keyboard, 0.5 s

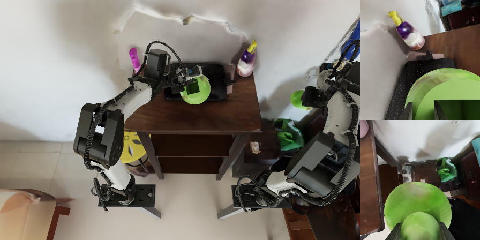R 458 671 437, 10 84 53, 98 0 -19, 39. L 35 662 535, 78 45 43, 19 48 -86, 21. Camera 844, -2 89 47, 100 2 0

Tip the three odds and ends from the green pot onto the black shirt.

R> x39 L> a12 f35 s15 k17 q10 j6 x21
